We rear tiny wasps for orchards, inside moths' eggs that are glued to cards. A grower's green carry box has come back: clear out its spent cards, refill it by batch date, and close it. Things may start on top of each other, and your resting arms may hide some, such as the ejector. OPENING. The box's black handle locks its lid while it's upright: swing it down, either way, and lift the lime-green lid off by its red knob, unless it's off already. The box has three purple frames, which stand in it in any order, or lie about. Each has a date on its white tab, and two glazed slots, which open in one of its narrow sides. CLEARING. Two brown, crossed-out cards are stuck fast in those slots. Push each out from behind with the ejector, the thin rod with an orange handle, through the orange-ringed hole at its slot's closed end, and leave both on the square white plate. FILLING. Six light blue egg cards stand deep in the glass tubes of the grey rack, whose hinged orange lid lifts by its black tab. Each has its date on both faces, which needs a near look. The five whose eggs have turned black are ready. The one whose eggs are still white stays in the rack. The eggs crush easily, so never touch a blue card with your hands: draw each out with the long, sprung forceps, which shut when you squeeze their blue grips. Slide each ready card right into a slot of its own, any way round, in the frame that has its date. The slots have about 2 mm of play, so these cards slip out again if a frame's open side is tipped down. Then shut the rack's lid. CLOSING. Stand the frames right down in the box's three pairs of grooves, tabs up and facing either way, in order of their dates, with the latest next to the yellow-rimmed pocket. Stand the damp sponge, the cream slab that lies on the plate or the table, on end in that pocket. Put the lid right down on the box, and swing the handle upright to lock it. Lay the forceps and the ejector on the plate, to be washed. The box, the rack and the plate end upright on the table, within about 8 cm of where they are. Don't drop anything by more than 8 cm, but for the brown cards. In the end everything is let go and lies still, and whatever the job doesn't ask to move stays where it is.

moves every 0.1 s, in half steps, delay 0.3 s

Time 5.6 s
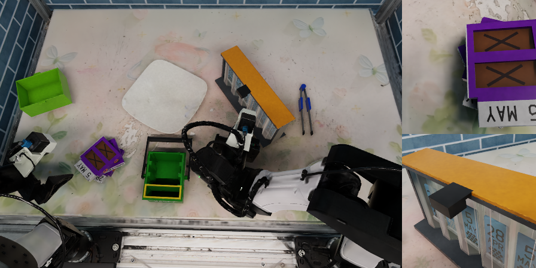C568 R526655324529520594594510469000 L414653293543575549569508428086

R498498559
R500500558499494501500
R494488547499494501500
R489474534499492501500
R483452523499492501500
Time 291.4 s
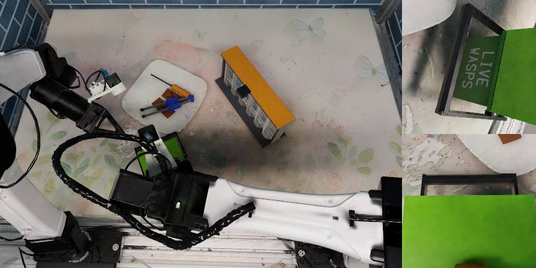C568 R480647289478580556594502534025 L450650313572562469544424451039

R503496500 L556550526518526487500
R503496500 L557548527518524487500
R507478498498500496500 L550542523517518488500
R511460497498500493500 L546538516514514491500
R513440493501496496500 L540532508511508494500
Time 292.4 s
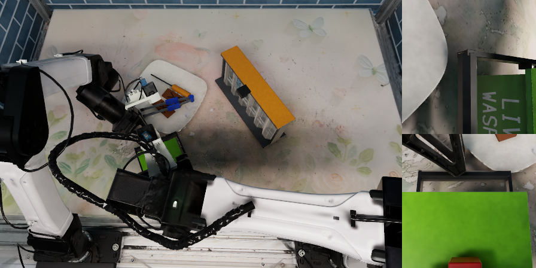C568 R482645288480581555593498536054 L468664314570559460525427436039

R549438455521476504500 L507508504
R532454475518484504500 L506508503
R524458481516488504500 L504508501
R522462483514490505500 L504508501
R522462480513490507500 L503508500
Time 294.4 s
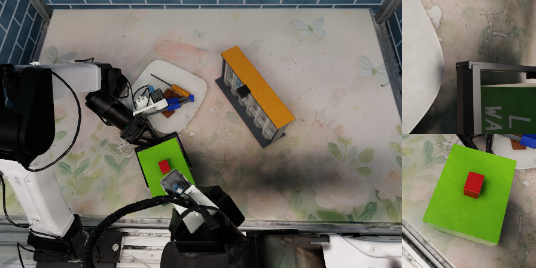C568 R495628269459571557579498561054 L470666312570558459524426437039

R503492503
hold
hold
hold
L499500499500500500479
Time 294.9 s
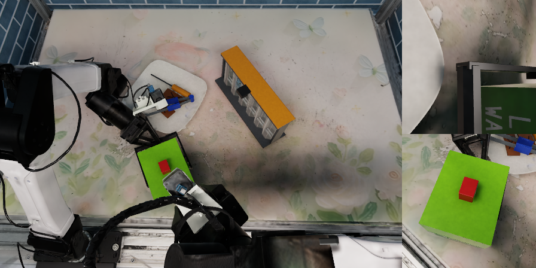C568 R496626269459570559579496561054 L470666312570558459524426437039

L500500500500500500479
L500500500500500500488
hold
hold
hold
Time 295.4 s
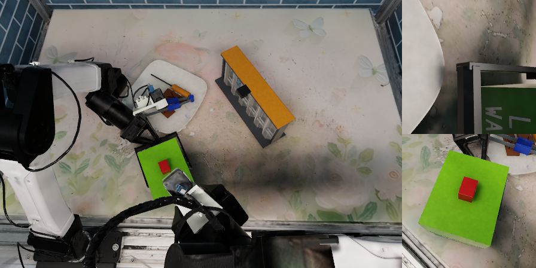C568 R496626269459570559579496561054 L470666312570558459524426437019

L499486499503498503500
L497474500504498507500
L497462497509498508500
L497450497514500508500
L496446493516502510500
L495448487513502510500
L493452482510502510500
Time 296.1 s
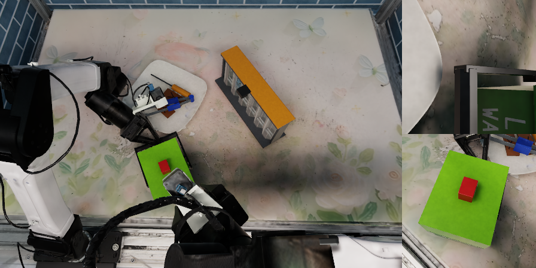C568 R496626269459570559579496561054 L471663313570560461526428435019

L491452478509500508500
L491452475509500508500
L491452472507500510500
L492456470509500511500
L492458468507500513500
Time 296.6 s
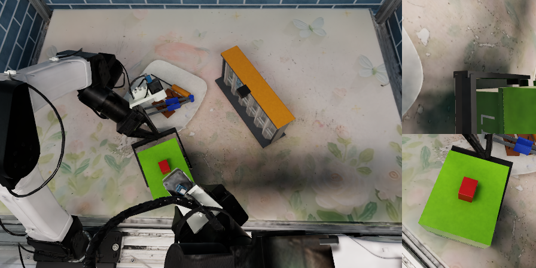C568 R496626269459570559579496561054 L471655313569565467527435429019

L494460466507500513500
L495464465507498513500
L496468463509498511500
L498470462510498513500
L501474462512498514500
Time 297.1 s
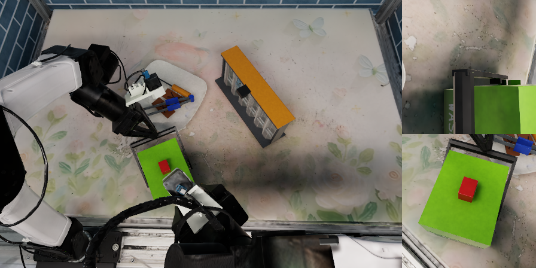C568 R496626269459570559579496561054 L472646310567569472529441424019

L502476466514498514500
L502482469516496512500
L502484474519496512500
L504490476519494512500
L507492479521494512500
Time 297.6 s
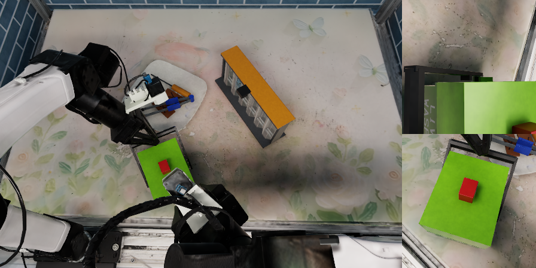C568 R496626269458569559579496561054 L474640302564573475531446422019

L508496477523494511500
L508496480524494512500
L510498484526492511500
L508498489527492512500
L503502500524490509500
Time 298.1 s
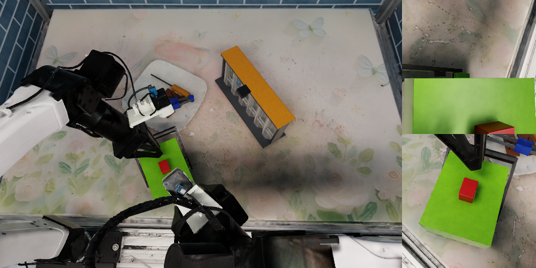C568 R496626269458569559579496561054 L477638294560577480533453418019

L500500506521492507500
L499502507518494504500
L500502503518496504500
L503498500518498504500
L503496500520498502500
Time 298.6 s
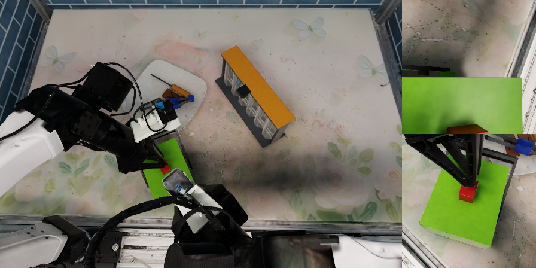C568 R496626269458570559579496561054 L479637289557581486536461415019

L501496501520498502500
L499500507518498501500
L499500513516496501500
L498500517514496500500
L498500517514496500500
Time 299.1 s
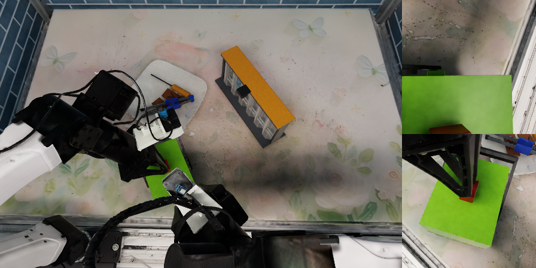C568 R496626269458570559579496561054 L480637286555582488534464413019

L498500517514496500500
L498500517514496500500
L499498516511496500500
L500496511508498500500
L502498507
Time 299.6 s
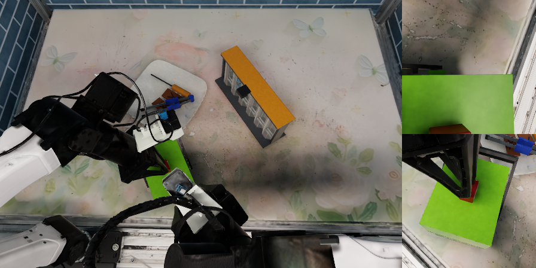C568 R496626269458570559579496561054 L480638286555583490535466413019

hold
hold
hold
hold
L489492506489508497500
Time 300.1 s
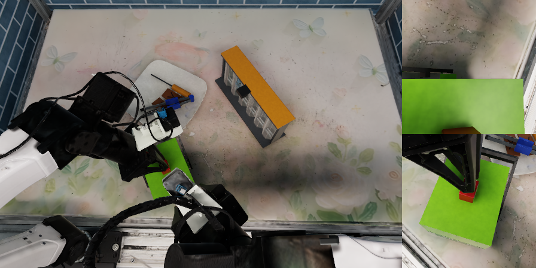C568 R496626269458570559579496561054 L480637288555583494536470412019

L478486515476516493500
L471482539467516488495
L471480553464514485495
L482482530473514485500
L485490530473514482485
L484498534471510481485
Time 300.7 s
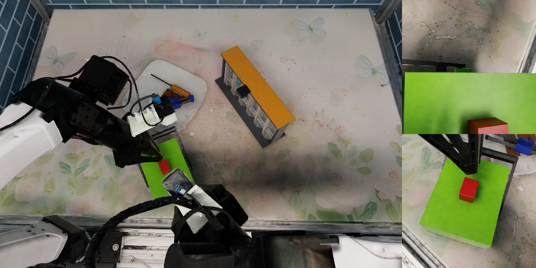C568 R496626269458570559579496561054 L475637297556582485535460416015

L487500534473508482500
L484516537471504481500
L487522534470504479500
L492516528474504481500
L491530530471502481500
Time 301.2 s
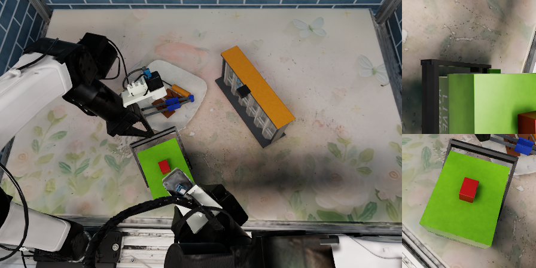C568 R496626269458570559579496561054 L471640308560576473531448421000

L491536527468502481500
L496524518473500482500
L496532510471498484500
L499532501473498482500
L507534496471498481500
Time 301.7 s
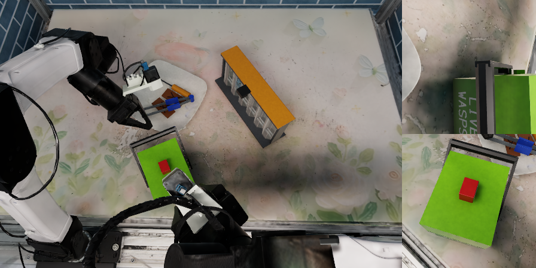C568 R496626269458570559579496561054 L468650317564568463527435429000

L508536486470496482500
L513520466470496485500
L517508453474498486500
L516502457477498489500
L512496473483498489500
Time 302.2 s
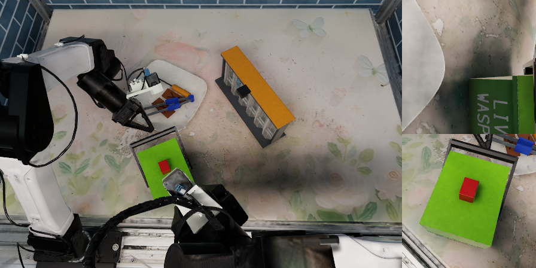C568 R496626269458570559579496561054 L467658318567560456524427436000

L511482486494496494500
L510472487503494500500
L510458481510494504500
L510446481516496507500
L508446480517496508500
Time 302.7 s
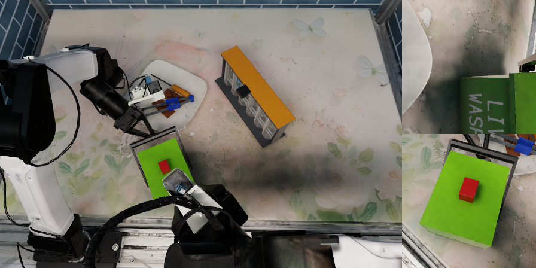C568 R496626269458570559579496561054 L468660314568558454524424439000

L505456477513496510500
L504464473512496511500
L505466472512496511500
L506466467513496512500
L508466466513496512500
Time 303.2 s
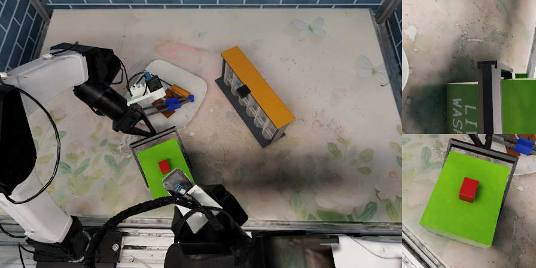C568 R496626269458570559579496561054 L471650311565568466528437427000

L508470463512496511500
L508472463512496511500
L509476462512494511500
L509478462513494512500
L509482462513494512500
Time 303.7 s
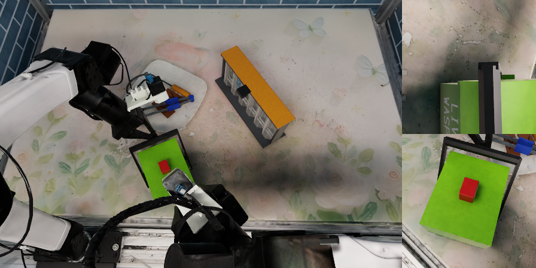C568 R496626269458570559579496561054 L473643306561577478532452418000

L508486463514494514500
L506490465514492514500
L506492467513492512500
L502496477509492511500
L500500483504494507500
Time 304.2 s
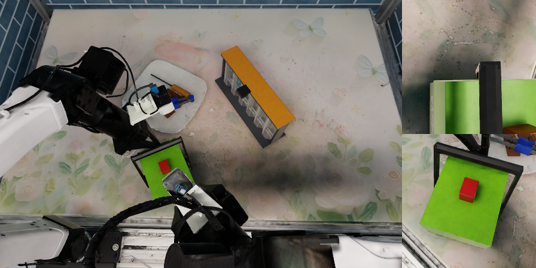C568 R496626269458570558579496561055 L476638298555583490535466413000

L500502486503496506500
L501502482502500504500
L504500479503502503500
L504500479
L502500480503502503500
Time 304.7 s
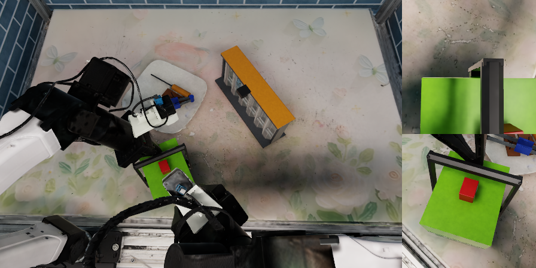C568 R496626269458570558579496561055 L477637294552585497537474411000

L503500486
L500502492
L498502496
L498504496
L498502496
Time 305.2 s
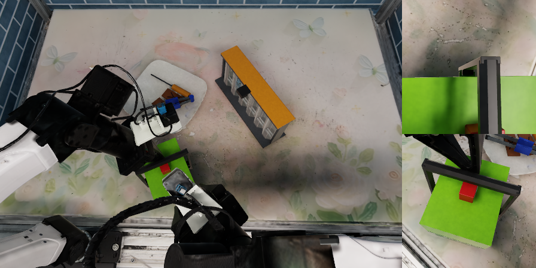C568 R496626269458570558579496561055 L478637291551586499536477410000

L498502496
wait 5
L500500494501500501500
L501500490503500503500
L503500491
hold
hold
